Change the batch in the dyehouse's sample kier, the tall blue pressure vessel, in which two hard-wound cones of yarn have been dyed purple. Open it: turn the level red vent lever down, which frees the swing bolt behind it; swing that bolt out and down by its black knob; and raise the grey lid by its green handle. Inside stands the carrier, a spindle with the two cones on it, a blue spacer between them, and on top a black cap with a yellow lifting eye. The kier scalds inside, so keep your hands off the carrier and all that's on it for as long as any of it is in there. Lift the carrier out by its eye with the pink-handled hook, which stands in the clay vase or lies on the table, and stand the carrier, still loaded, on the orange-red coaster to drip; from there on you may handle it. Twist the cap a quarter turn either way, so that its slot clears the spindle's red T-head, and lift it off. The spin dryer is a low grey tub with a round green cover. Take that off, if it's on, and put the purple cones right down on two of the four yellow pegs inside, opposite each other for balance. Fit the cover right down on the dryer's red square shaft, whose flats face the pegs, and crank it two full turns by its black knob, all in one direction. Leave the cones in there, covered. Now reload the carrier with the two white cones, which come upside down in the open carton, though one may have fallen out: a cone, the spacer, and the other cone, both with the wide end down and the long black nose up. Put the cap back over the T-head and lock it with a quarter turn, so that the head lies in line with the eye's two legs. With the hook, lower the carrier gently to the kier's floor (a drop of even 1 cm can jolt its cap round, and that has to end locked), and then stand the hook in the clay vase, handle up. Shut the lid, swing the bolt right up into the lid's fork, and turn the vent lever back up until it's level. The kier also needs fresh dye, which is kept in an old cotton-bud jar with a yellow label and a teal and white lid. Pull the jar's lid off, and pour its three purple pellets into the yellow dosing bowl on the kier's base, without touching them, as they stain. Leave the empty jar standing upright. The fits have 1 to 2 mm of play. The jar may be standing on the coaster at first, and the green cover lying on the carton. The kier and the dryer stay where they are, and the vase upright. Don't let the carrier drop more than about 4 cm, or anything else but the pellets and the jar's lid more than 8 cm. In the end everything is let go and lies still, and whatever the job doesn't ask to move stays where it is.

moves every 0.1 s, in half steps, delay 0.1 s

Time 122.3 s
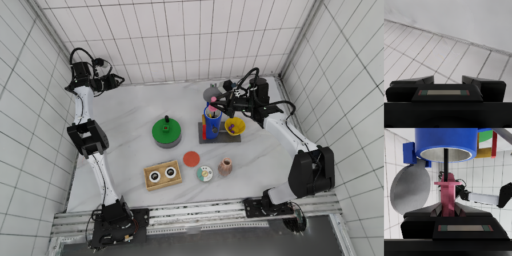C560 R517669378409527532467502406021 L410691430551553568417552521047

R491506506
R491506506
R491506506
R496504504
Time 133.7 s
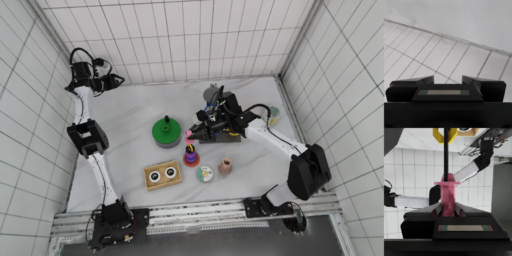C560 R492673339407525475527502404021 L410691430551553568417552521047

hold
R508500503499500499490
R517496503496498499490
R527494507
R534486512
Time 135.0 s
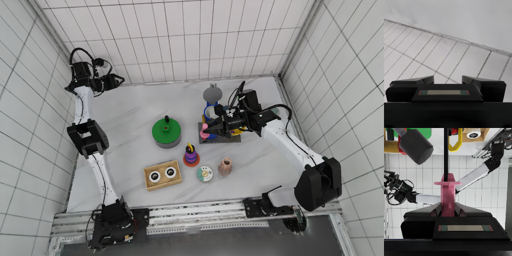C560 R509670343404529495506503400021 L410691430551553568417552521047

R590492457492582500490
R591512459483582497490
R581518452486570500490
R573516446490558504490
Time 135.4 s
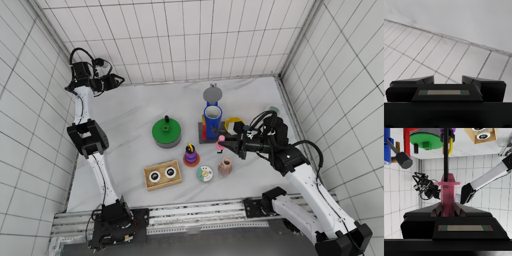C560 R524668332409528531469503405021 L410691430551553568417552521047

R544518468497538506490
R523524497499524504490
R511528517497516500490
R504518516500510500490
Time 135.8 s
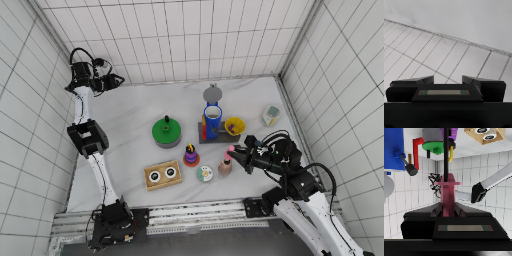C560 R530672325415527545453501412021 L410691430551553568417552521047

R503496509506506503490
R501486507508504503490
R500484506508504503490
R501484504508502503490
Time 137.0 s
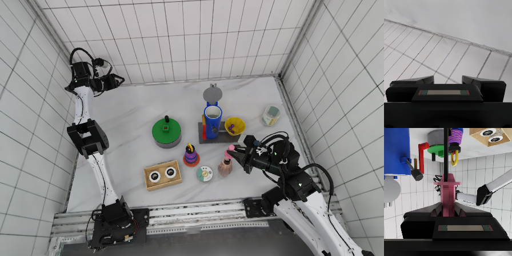C560 R531673327417526549450501414021 L410691430551553568417552521047

R497498497
hold
hold
hold
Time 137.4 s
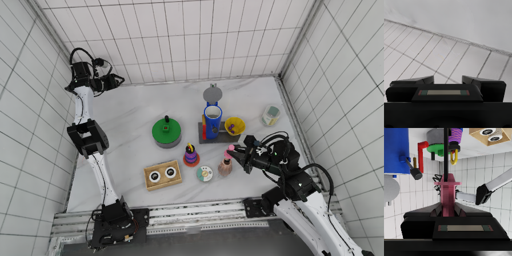C560 R531673327416526548451501413021 L410691430551553568417552521047

hold
hold
hold
R501502501
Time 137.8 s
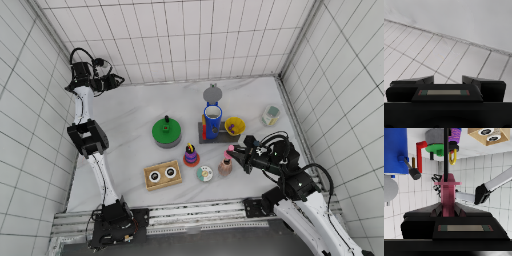C560 R530673326416526547451501413021 L410691430551553568417552521047

R501502501501502499490
R500506506499502499490
R498512507497502497490
R497516511494502497490
R497518511493502496490
R496520513493502496490
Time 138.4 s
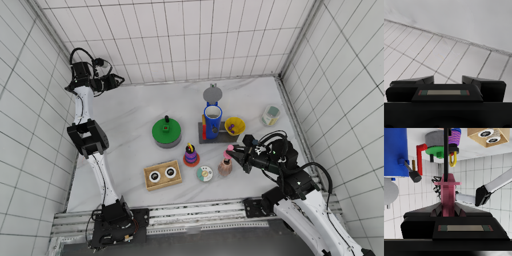C560 R530674327416528547451500413021 L410691430551553568417552521047

R497520511493502496490
R497516508494502497490
R500516503501502499490
R503516497507502502490
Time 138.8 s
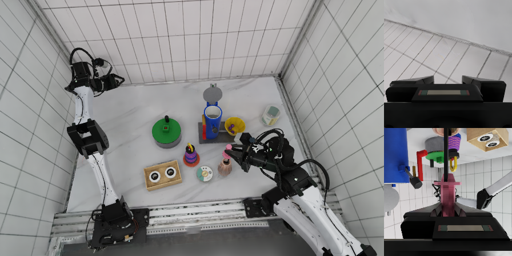C560 R529676328417531546451497413021 L410691430551553568417552521047

R506518494508502503490
R507520496508504503490
R506518497508502503490
R506524497507502502490
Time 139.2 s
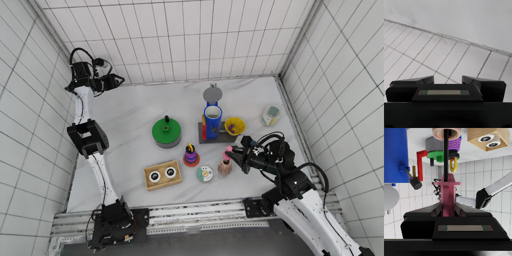C560 R530678327416528547451500413021 L410691430551553568417552521047

R506522497504502501490
R504520499
R504520499504502501490
R504524499
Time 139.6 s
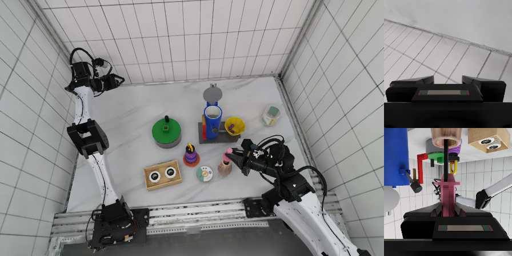C560 R530681327416526548451501413021 L410691430551553568417552521047

R504524499
R503522500
R503522500
R501522499
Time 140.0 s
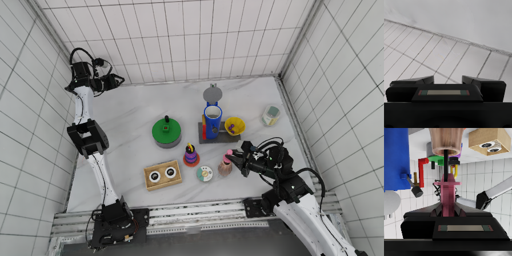C560 R531684327416526548450501413021 L410691430551553568417552521047

R501522499
R501522499
R501522499
R501522499
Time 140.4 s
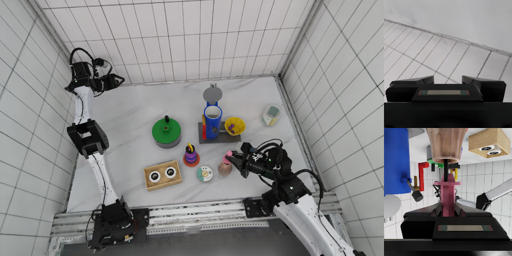C560 R531687327416526548450501413021 L410691430551553568417552521047

R503522500
R503522500
R501522499
R500522497
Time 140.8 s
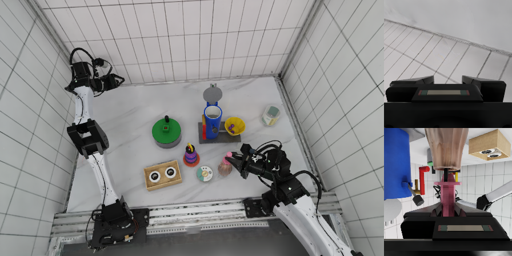C560 R531689327416526548450500413021 L410691430551553568417552521047

R500522497
R499518499
R499514499
R500508500
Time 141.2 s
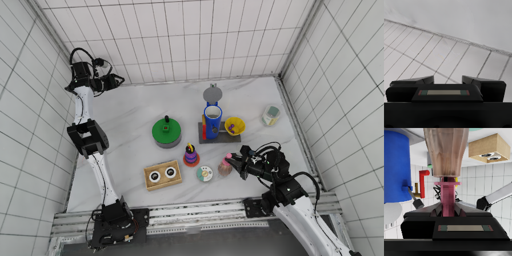C560 R531692327416526548450500413021 L410691430551553568417552521047

R500506500
R500508497
R500508497
R501508499
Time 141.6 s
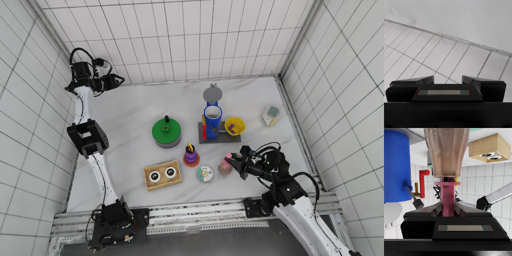C560 R531692327416525549450501413021 L410691430551553568417552521047

R500504500
hold
hold
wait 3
R501502501499502499526
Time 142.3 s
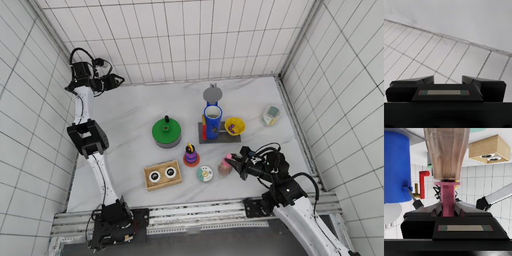C560 R531693327416525549450501413021 L410691430551553568417552521047

R501502501499502499526
R501500501499502499518
hold
hold
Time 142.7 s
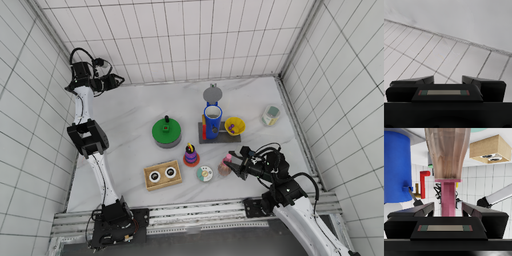C560 R532693327417525549450502414046 L410691430551553568417552521047

hold
R505508479492492497500
R508514456485484496500
R533508448482490496500
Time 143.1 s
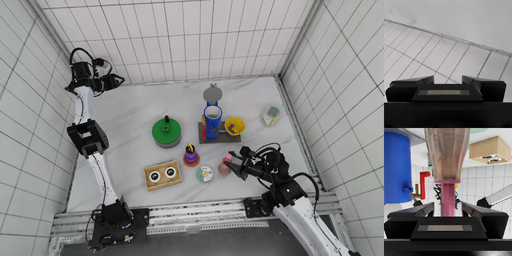C560 R532693326416526548450501413046 L410691430551553568417552521047

R557500450480500494500
R561476471472514471500
R550462482460520447500
R511442492453514440500
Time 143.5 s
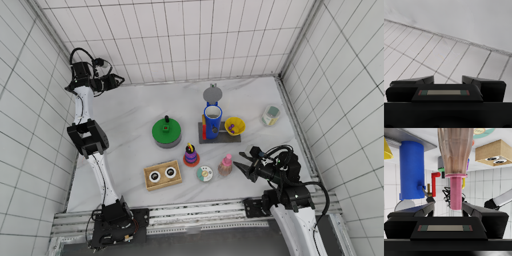C560 R541688324423534554443501418046 L410691430551553568417552521047

R503444511454522439500
R478472521456524440514
R461490526457528441514
R447528523453526440508
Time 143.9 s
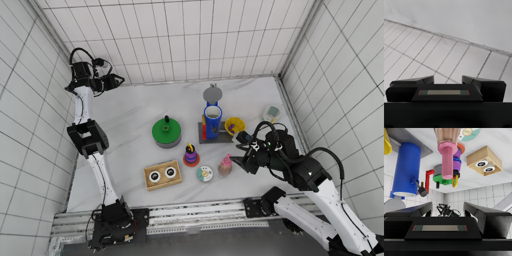C560 R534674324434562542447502415055 L410691430551553568417552521047

R446550522451526439500
R453568515450524437500
R456572506450520437500
R462572501451518439500
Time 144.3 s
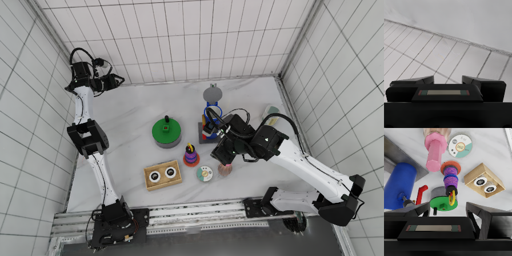C560 R520681328460588527443499418060 L410691430551553568417552521047

R466570500453518437500
R462574507457516441500
R456576515463514447500
R473566512472510463500
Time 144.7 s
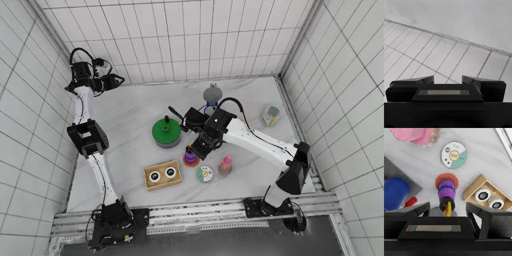C560 R507692332486599509438499421060 L410691430551553568417552521047

R491552508482508476500
R516526496489506486500
R520506495493506490500
R524504493493506490500
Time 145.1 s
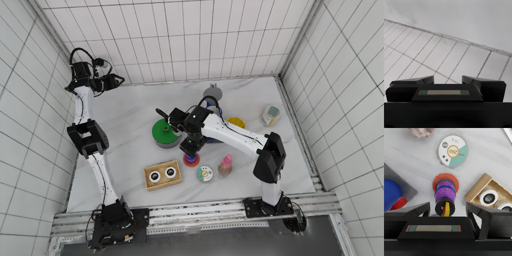C560 R502700336495600504437499423060 L410691430551553568417552521047

R523504492493506490500
R523502492493504490500
R521502490493504490500
R523502492493504490500
R520502492493504490500
R517504492493504493500
R511504494494502494500
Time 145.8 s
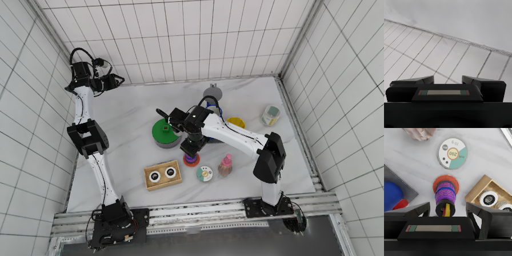C560 R502700335496600503436499423060 L410691430551553568417552521047

R509506497496502496500
R504506499
hold
hold
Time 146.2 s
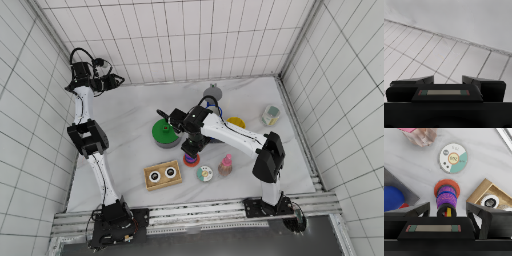C560 R504700334499600501435500424060 L410691430551553568417552521047

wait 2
R493502507503500503500
R486506514503500506500
R476516524503500506500
R470524529503500506500
R467524529504498507500
R473514521504498507500
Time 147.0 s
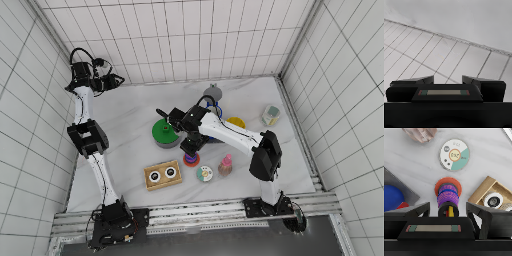C560 R503703337499600501434500425060 L410691430551553568417552521047

R477510517504496507500
R479510512503496506500
R480514511501496501500
R480516511
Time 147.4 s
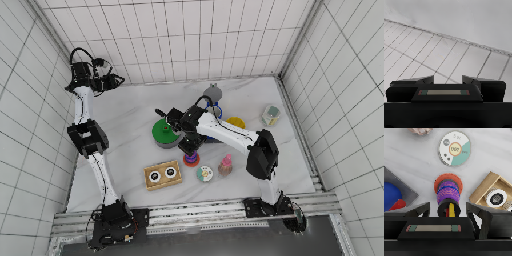C560 R501706338499600501434500425060 L410691430551553568417552521047

R483514511
R486512508501496501500
R486510508
R486508508
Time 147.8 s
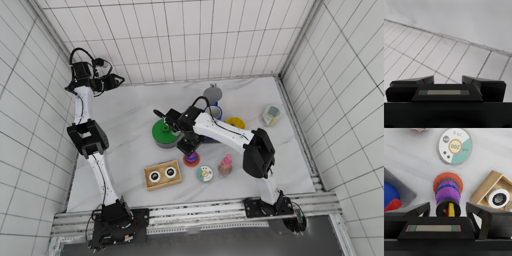C560 R499708339500600500434500425060 L410691430551553568417552521047

R487504507
R489500506
R489498506
R490498504
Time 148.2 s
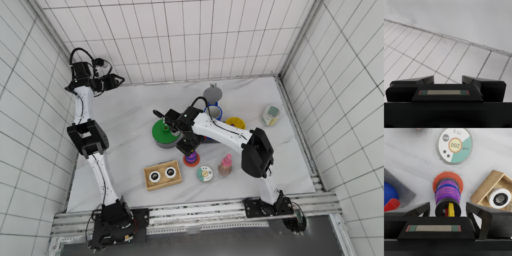C560 R499709340500600500434500425060 L410691430551553568417552521047

R490498504
R493498504
R494500503
hold
hold
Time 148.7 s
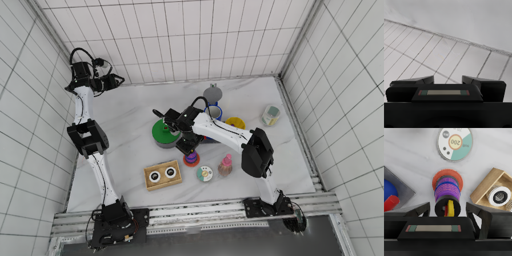C560 R498709340499600501435500424060 L410691430551553568417552521047

hold
hold
hold
R501500499499500499474
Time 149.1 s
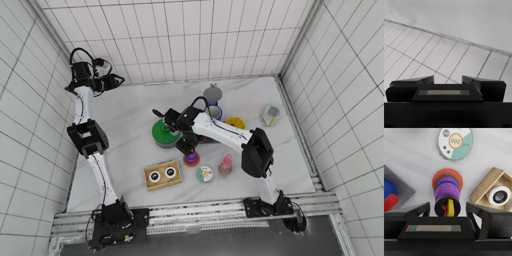C560 R498709340498600501435500424060 L410691430551553568417552521047

R501500499499500499474
R501500499499500499486
R501500499499500499495
R501500499499500499495
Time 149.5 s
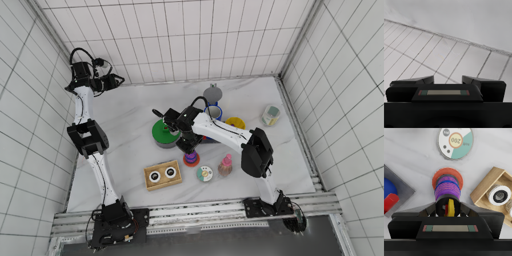C560 R497709341498600501435500424039 L410691430551553568417552521047

R501500499499500499495
R501500499500500500505
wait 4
R501502499
R501502499499484499500
R503502497499466499500
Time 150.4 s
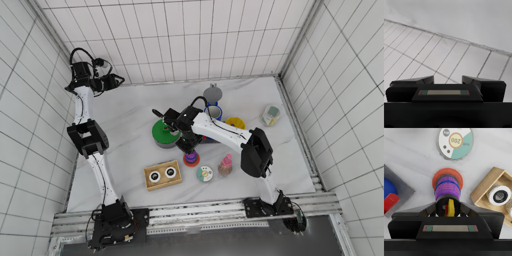C560 R497709341499600501435500424039 L410691430551553568417552521047

R503502497500436497500
R500502497501412499500
R500502500501394499500
R500502500501384499500
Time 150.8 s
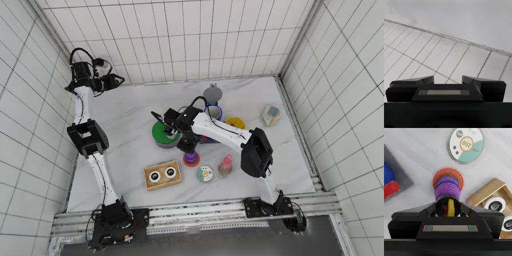C560 R497709341499600501460500408039 L410691430551553568417552521047

R501502499501380499500
R501502499501378499500
R501502499501378499500
R501502499501376499500
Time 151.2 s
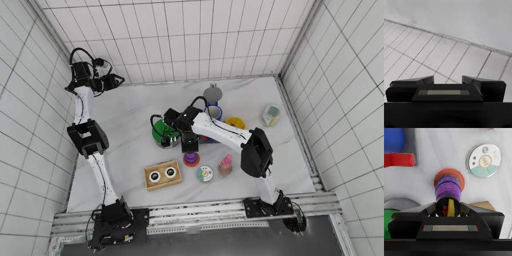C560 R497709342499600500516501401039 L410691430551553568417552521047

R501502499501376499500
R501502499503376497500
R501502499501392499500
R501502499501410499500
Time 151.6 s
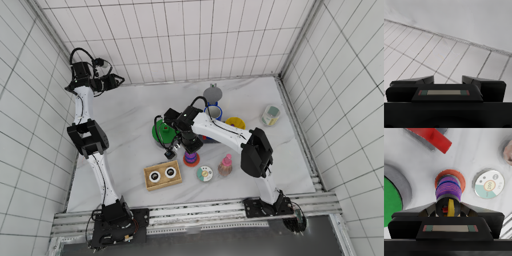C560 R496709342499600500567501426039 L410691430551553568417552521047

R501502499501440499500
R499502499500464500500
R500502500500482500500
R500502500500492500500
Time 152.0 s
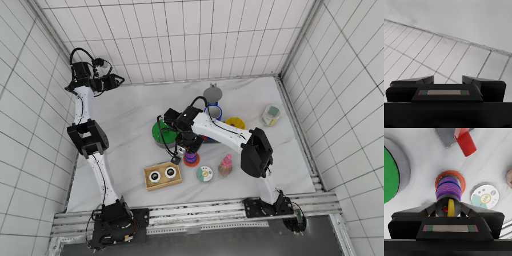C560 R496709342499600500586501449039 L410691430551553568417552521047

hold
hold
R510496493497498497500
R517492489496500493500
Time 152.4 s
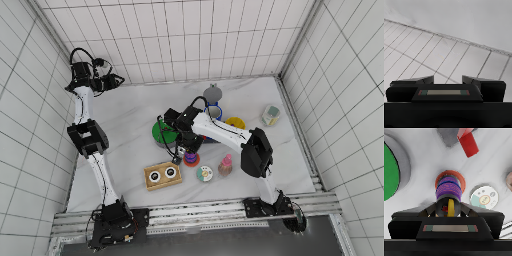C560 R496709342499600500588501452039 L410691430551553568417552521047

R519492488494500491500
R513480490497500494500
R507466496499500499500
R500464500500502500500
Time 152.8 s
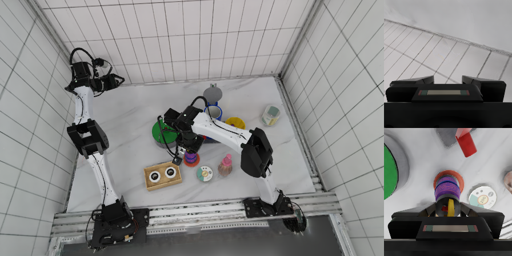C560 R496709341500600499588500452039 L410691430551553568417552521047

R499468501501502501500
R501482499
R506492497
R507494496
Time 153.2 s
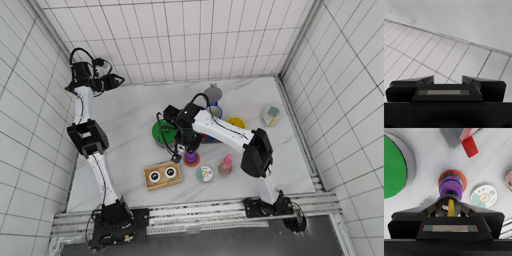C560 R495704342497600501588503452039 L410691430551553568417552521047

R507494496
R507494496
R507494496
R506494497
R504496499
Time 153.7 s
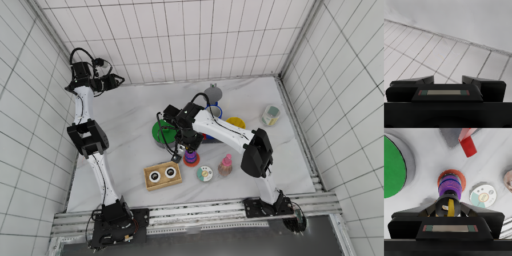C560 R495704342498600501588502452039 L410691430551553568417552521047

R503500497
hold
R500504500
R501504501
